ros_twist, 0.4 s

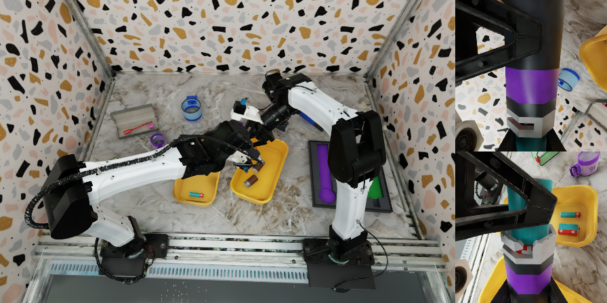R 289 -21 162, -35 71 -61, 91 11 -39, 35. L 301 39 208, 84 -8 -54, -35 68 -64, 26. Camera -136 0 842, 50 3 -87, 3 -100 -2

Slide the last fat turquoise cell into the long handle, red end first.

right_twist: {linear: {x: -0.001, y: -0.004, z: -0.007}, angular: {x: -0.05, y: 0.00, z: -0.01}}
right_gripper: {position: 0.021}
left_twist: {linear: {x: -0.002, y: -0.008, z: -0.007}, angular: {x: 0.01, y: 0.00, z: 0.02}}
left_gripper: {position: 0.012}
